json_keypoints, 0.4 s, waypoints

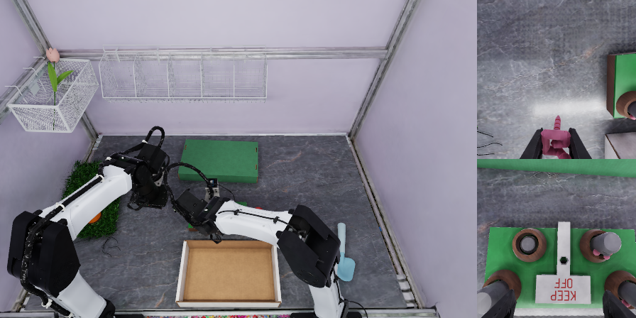R 307 16 78, 59 -2 -81, -2 -100 1, 77. L 327 196 113, 21 -2 -98, -13 -99 -1, 22. Camera -128 -54 864, 65 -1 -76, -1 -100 0
{"right": {"points": [236.3, 19.0, 175.2, 308.1, 64.8, 77.6, 305.8, -32.5, 78.8]}, "left": {"points": [302.6, 197.7, 230.3, 324.5, 174.8, 112.7, 329.9, 216.9, 113.1]}}

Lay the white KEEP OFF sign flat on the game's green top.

{"right": {"points": [247.6, -28.0, 221.8, 295.1, 11.4, 109.0, 284.6, -80.4, 110.3]}, "left": {"points": [302.7, 197.7, 230.2, 325.2, 179.9, 112.6, 329.3, 211.9, 112.9]}}
